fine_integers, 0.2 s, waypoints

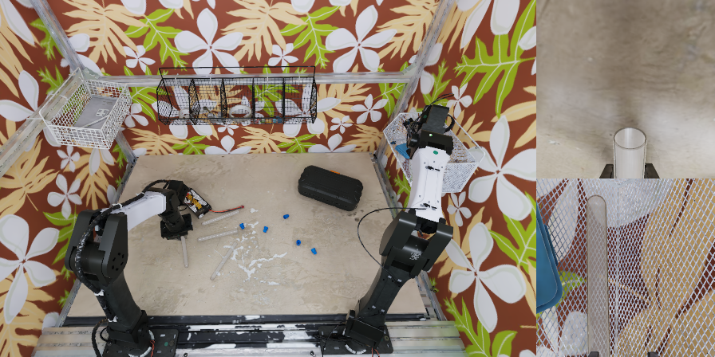R 447 -580 303, 45 -65 -61, 4 -67 74, 26. L 327 248 19, 1 1 -100, 29 -96 -1, 14. Camera -124 -64 874, 65 0 -76, -2 -100 -1
44750,-58030,30308,22660,2837,5111,2568,32698,24835,1912,-30979,-4618,-150,1416

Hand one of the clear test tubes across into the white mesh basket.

45041,-54109,34981,21835,3060,5507,2652,34780,22425,7545,-31294,-5403,-2183,0
